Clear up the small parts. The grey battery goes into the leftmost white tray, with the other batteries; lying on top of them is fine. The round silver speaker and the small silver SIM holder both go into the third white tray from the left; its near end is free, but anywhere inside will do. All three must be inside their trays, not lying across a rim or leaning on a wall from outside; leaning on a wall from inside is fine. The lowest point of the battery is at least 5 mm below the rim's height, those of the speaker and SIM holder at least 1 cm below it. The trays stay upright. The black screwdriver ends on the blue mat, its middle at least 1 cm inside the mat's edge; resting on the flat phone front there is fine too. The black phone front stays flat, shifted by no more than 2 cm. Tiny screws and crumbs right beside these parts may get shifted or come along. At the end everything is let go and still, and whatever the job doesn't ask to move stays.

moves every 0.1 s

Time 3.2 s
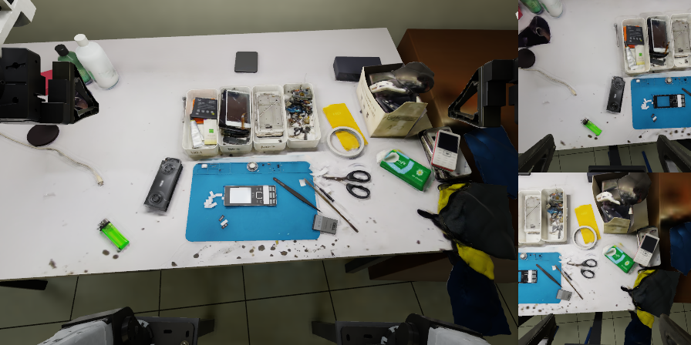C562 R572563305499588547600501500093 L436562306501588548600499498093

L504508503500500500460
L507516505499500500460
L515531511499500500460
L521539516501499500470
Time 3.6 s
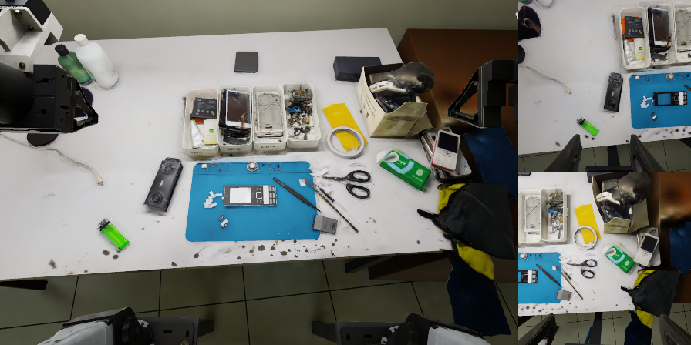C562 R572563305499588547600501500093 L440571307503590543600498497038

L525548522502498501479
L526551527504497501493
L526552532505496501500
L526553535506495501500
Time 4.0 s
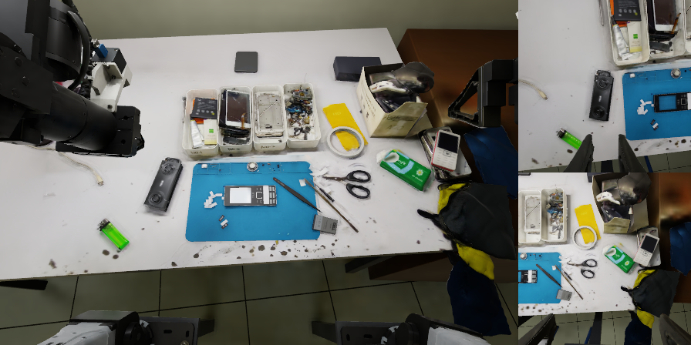C562 R572563305499588547600501500093 L449591311503592539600499495025

L526554537506494501500
L527557537505494500500
L526552535505495500500
L524548533506495500500
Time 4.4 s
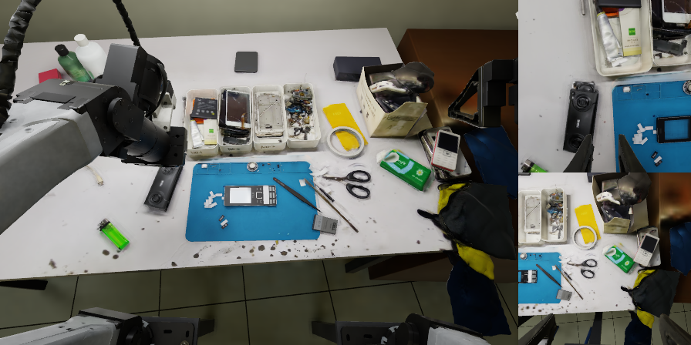C562 R572563305499588547600501500093 L458612318501593536600501496025

L521541527506496499500
L518539522506496499500
L514532515506497499500
L512528511505497500500
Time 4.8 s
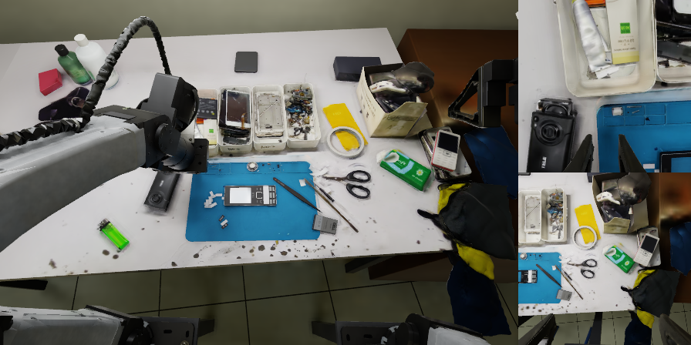C562 R573563305499588547600501500093 L464626322500593537600500498025

L508515509505498500500
L504506509504498500500
L501500507504498500500
L500500504
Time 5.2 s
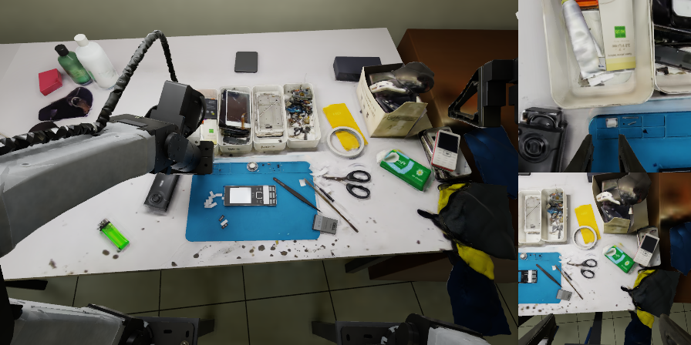C562 R573563305499588547600501500093 L465628324501591541600500499025

L500502501
L500502500
L500502499
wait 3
L500502499
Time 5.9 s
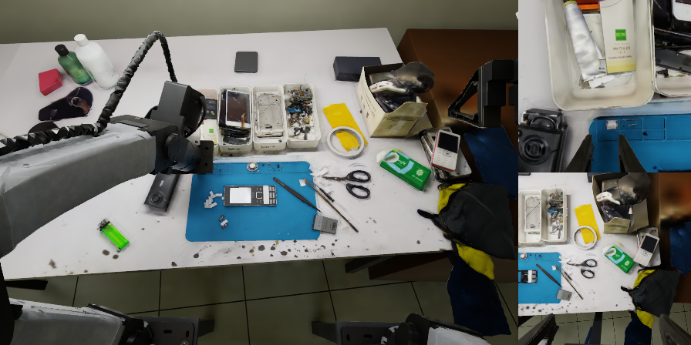C562 R573563305499588547600501500093 L465628325500591541600500500025

hold
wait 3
L501503501
L502505503499499500500
L502505503
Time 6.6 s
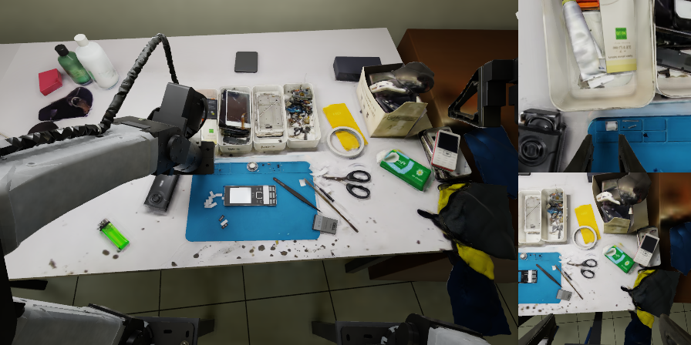C562 R573563305499588547600501500093 L465630324500591541600500500025

L503505504
L504503507501498500500
L503501507
L503502508
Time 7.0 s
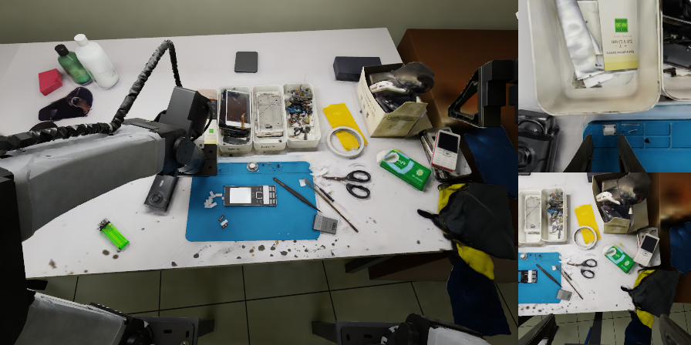C562 R573563305499588547600501500093 L466632325499592540600501501025

L503501510
L503500509
L503501508
L503501508
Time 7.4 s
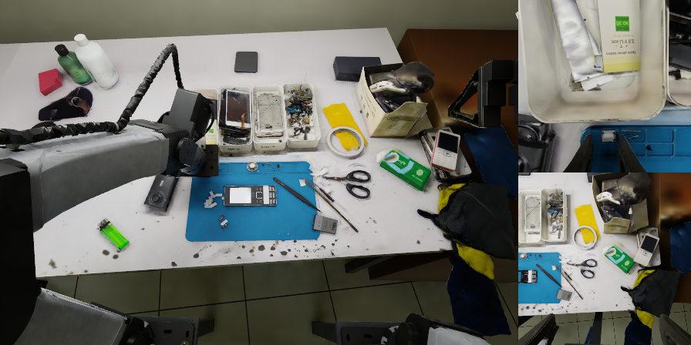C562 R573563305499588547600501500093 L466634325498592540600501502025

L502502507
L502504505500499500500
L501506503
L501507501498499501500
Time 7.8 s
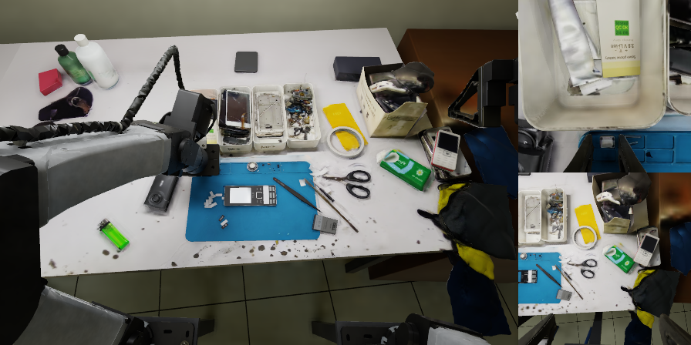C562 R573563305499588547600501500093 L467634326498592540600501503025

L500500500500500500500
hold
hold
hold
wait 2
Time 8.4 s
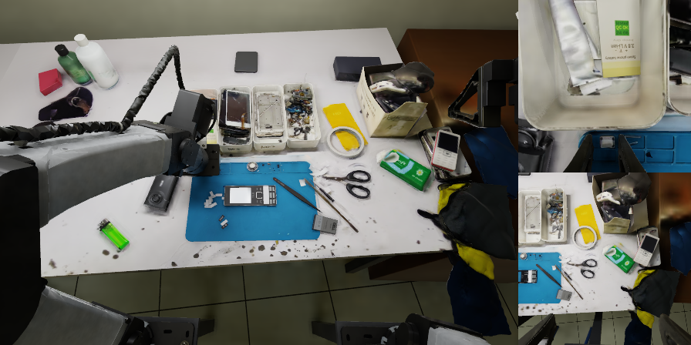C562 R573563305499588547600501500093 L467634326498591540600501503025

L500500500500500500476
L500500500500500500476
L500500500500500500490
L499501500500500500490
L499500500500500500490
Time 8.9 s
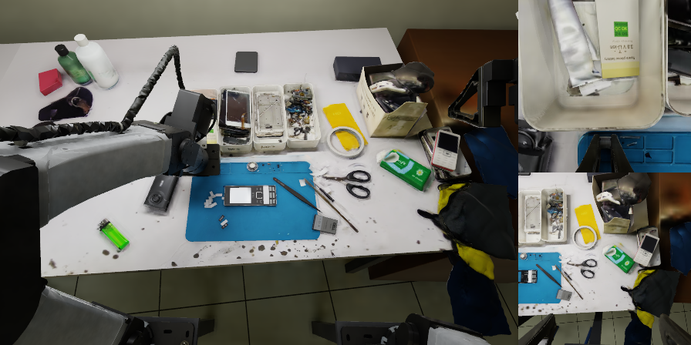C562 R573563305499588547600501500093 L467634326498591541600501503012

L500501499
L500500499
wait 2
L500491500
L500482500
L513467502
L526452504501501499490
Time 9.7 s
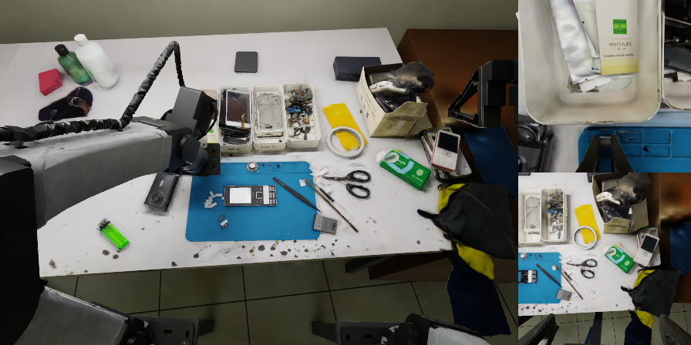C562 R573563305499588547600501500093 L469631326498592539600501502012

L550451510504503499490
L563460509504503499490
L566473514502502499490
L563485521500501500490
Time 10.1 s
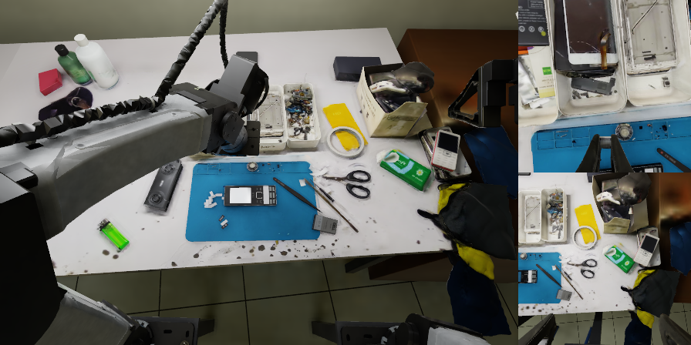C562 R573563305499588547600501500093 L491619332505589545600498494012

L546493540500500501490
L534494555501500501490
L520496565502501501490
L511497568502502501490
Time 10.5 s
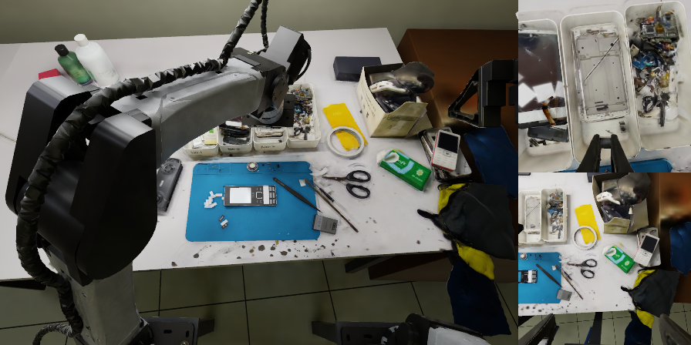C562 R573563305499588547600501500093 L506618350507588548600496492012

L500505555
L497512541497503502490
L497523517494504503490
L498529505492504504490
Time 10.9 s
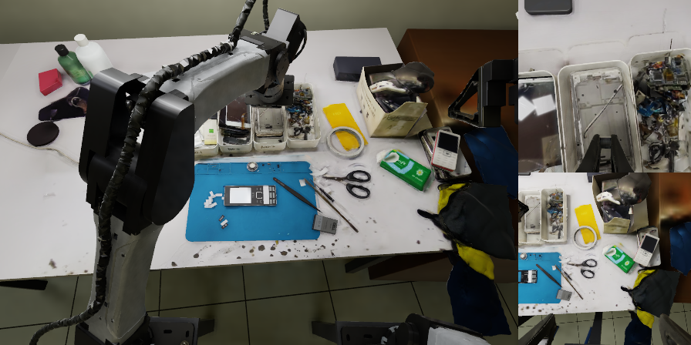C562 R573563305499588547600501500093 L507622363506588547600498492012

R495508501498497499460 L497529497492503504490
R490516501496494498460 L497525498493502503490
R482534502492489497460 L498513500495502502490
R474546503488484495461 L499504502498502501490
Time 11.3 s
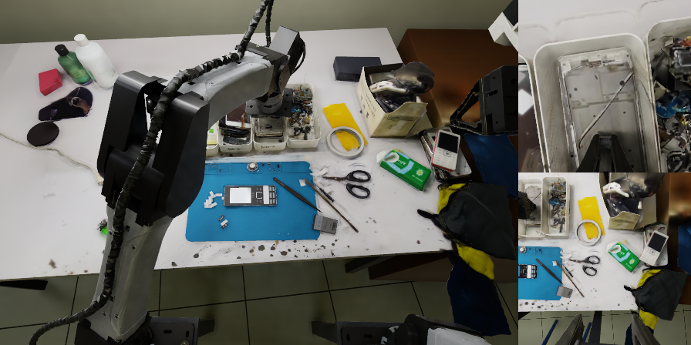C562 R569570305497591541600500506035 L506630362503591542600500491012

R469555505487480493470 L499499503499502500514
R468558507486477492489 L498500501498502500511
R469561508486477492500 L498500501499501500509
R469561508486477492500 L498500501
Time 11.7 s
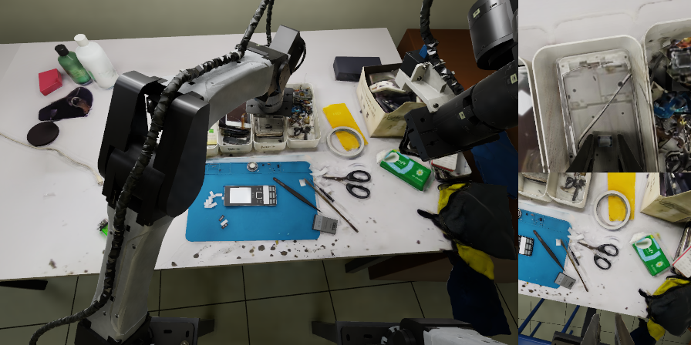C562 R557589306494597524595499530015 L506630362504591542600500491022

R469561508486476492500 L498489503501501499500
R468561507486476492500 L499478504503501498500
R470559507487477493500 L496462494505501497519
R471557504488479493500 L492447485508502496519
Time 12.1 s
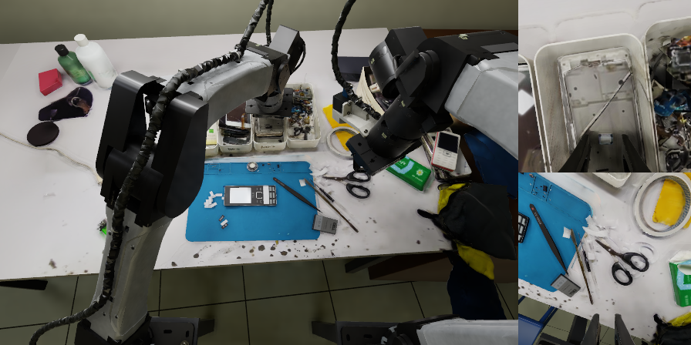C562 R545609309496600507585500552015 L505629360504591541600500491035

R477552502491483494500 L484452461506503497511
R480548500493486495500 L480462446505504497500
R487541497495491497500 L477480435502504499500
R490535497497494498500 L479493432499505500500
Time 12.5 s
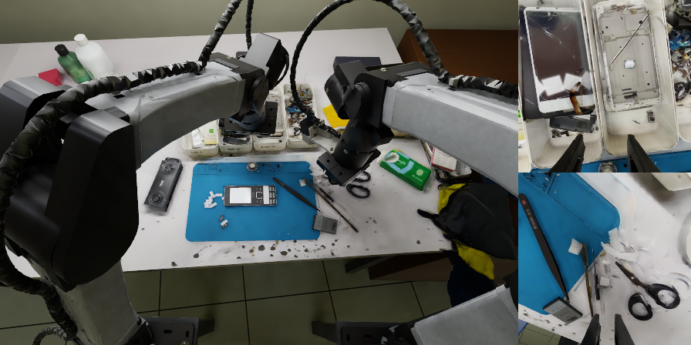C562 R539623309499600500578501562015 L496622340504591541599501489040

R495523497499496498500 L488503442500505500500
R498513497499497498500 L493508452501504499500
R500506497 L501513472503503498500
R501505495498499498500 L507517487503501497500
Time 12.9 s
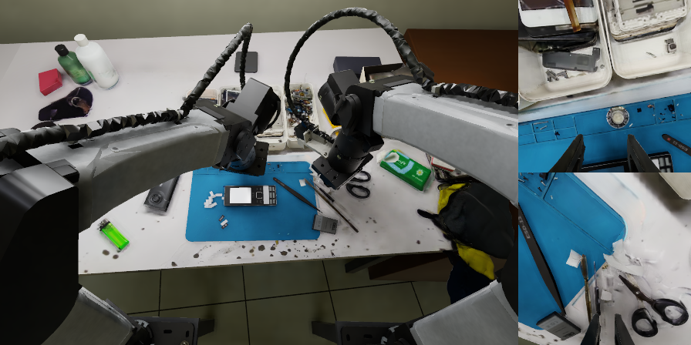C562 R537626310499600502577500563015 L492628323504593537599502484040

R502505493497499498500 L509508501504500497500
R502505492496499498500 L508499506505499497500
R502505491496498498500 L505497506503499498500
R502505490496498498500 L502498503
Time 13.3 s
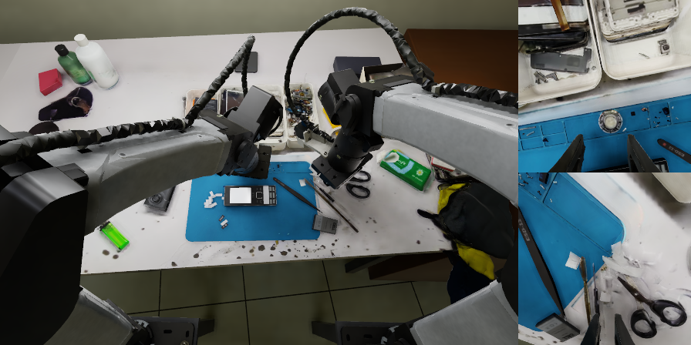C562 R537626311499600503577499563015 L494629323506592540599500485040

R502505490496499498500
R502505491496499498500
R502504491496499498500
R502504491496498498500
R502504491496498498500
R502504491496499498500
R503504491496499498500
R503504491496499497500
R503504491496499497500
R502504491496499498500
R502504491496498498500
R502504491496498498500
R502504491496499498500
R502504491496499498500
R502504491496499498500
R502504491496498498500
R502504491496498498500
R502504491496499498500
R502504491496499498500
R502504491496499498500
R502504491496499498500
R502504491496499498500
R502504491496499498500
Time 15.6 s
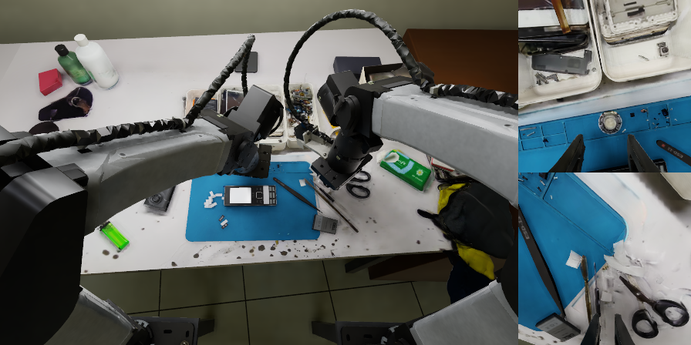C562 R537627310499600501577500564015 L494629324506591540599500485040

R502503493496499498500
R502502495
R501500498
hold
